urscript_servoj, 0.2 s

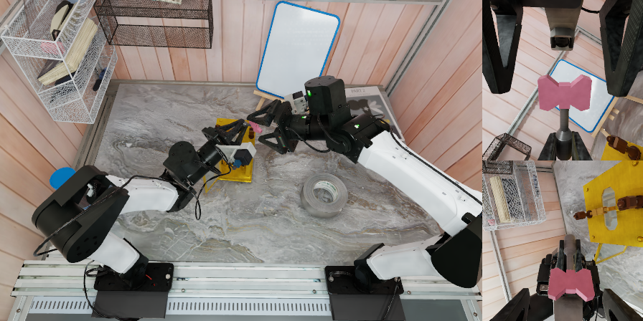R joints 35 78 71 -26 -26 74, 289 -8 299, 35 80 -48, -20 -44 -88, 64. L joints -37 86 29 68 7 59, 323 29 266, 69 -69 19, -22 -46 -86, 13. Camera -151 41 839, 54 -2 -84, 1 -100 2
servoj([0.6139, 1.3594, 1.2450, -0.4495, -0.4599, 1.2893]) # right
rq_move(80) # right
servoj([-0.6525, 1.5017, 0.5112, 1.1911, 0.1298, 1.0363]) # left
rq_move(218) # left

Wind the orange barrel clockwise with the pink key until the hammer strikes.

servoj([0.6175, 1.3828, 1.2435, -0.4227, -0.4372, 1.2999]) # right
rq_move(255) # left
